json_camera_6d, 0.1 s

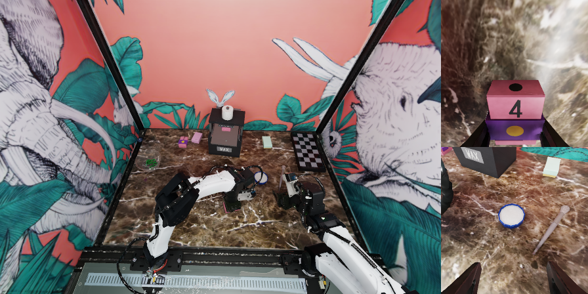R 272 191 812, -27 -23 94, 95 -25 21, 70. L 45 276 864, -2 65 76, 24 74 -63, 54. Camera 863, 1 -64 -77
{"right": {"position": [0.272, 0.191, 0.812], "rotation": [-0.182, -0.942, -0.281, 0.945, -0.247, 0.215], "gripper": 0.070}, "left": {"position": [0.045, 0.276, 0.864], "rotation": [0.971, -0.169, 0.172, 0.240, 0.742, -0.626], "gripper": 0.054}}

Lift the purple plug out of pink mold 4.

{"right": {"position": [0.272, 0.191, 0.812], "rotation": [-0.183, -0.942, -0.280, 0.945, -0.247, 0.215], "gripper": 0.070}, "left": {"position": [0.017, 0.265, 0.861], "rotation": [0.946, -0.254, 0.200, 0.323, 0.735, -0.597], "gripper": 0.014}}
